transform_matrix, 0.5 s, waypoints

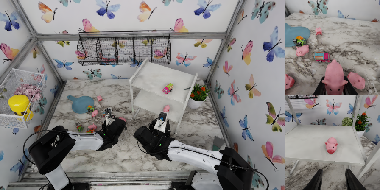R 277 -172 193, 89 -36 -28, -37 -93 1, 38. L 359 118 86, 89 19 -43, 22 -98 2, 25. Camera -122 -61 893, 63 -1 -77, -1 -100 0
right matrix: 0.260 -0.370 0.892 0.277 -0.094 -0.929 -0.358 -0.172 0.961 0.009 -0.277 0.193; gripper: 0.038
left matrix: 0.411 0.216 0.886 0.359 0.110 -0.976 0.187 0.118 0.905 0.021 -0.425 0.086; gripper: 0.025

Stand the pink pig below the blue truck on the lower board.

right matrix: 0.339 0.099 0.935 0.208 0.034 -0.995 0.093 -0.227 0.940 0.000 -0.341 0.185; gripper: 0.037
left matrix: 0.331 -0.338 0.881 0.330 -0.122 -0.941 -0.315 -0.014 0.936 -0.003 -0.352 0.178; gripper: 0.020
